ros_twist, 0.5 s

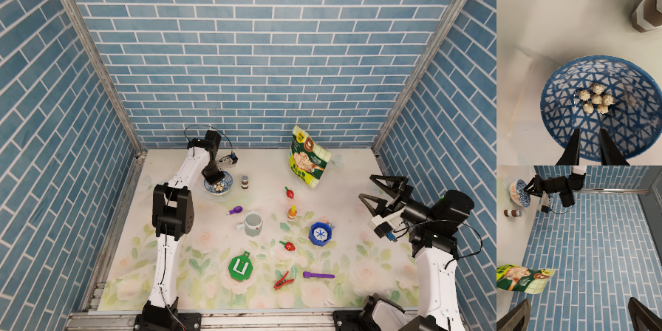R 279 -276 333, 63 78 -2, -2 3 100, 91. L 499 191 74, 18 -4 -98, -82 -56 -13, 20. Camera -112 71 916, 63 -2 -77, -2 -100 1

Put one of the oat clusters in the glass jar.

right_twist: {linear: {x: 0.000, y: 0.000, z: 0.000}, angular: {x: 0.00, y: 0.00, z: 0.00}}
right_gripper: {position: 0.091}
left_twist: {linear: {x: 0.002, y: 0.014, z: -0.005}, angular: {x: 0.17, y: -0.03, z: -0.89}}
left_gripper: {position: 0.026}
